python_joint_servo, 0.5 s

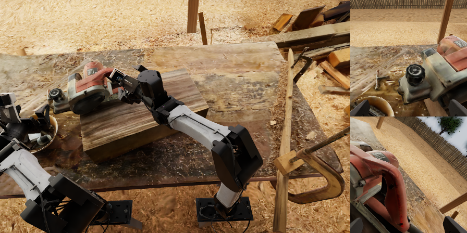R joints 41 97 74 11 1 -33, 411 119 299, 76 63 -19, 61 -58 53, 94. L joints 56 68 51 -6 53 19, 297 435 288, 97 3 -22, 2 -100 -3, 94. Camera -101 -49 826, 54 -1 -84, -3 -100 -1
right.servo_j([0.711, 1.689, 1.300, 0.198, 0.019, -0.574])
right.gripper.move(0.094)
left.servo_j([0.984, 1.180, 0.899, -0.097, 0.921, 0.330])
left.gripper.move(0.094)

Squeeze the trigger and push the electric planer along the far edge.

right.servo_j([0.715, 1.680, 1.279, 0.163, 0.024, -0.581])
right.gripper.move(0.095)
left.servo_j([0.983, 1.174, 0.896, -0.151, 0.957, 0.349])
left.gripper.move(0.095)
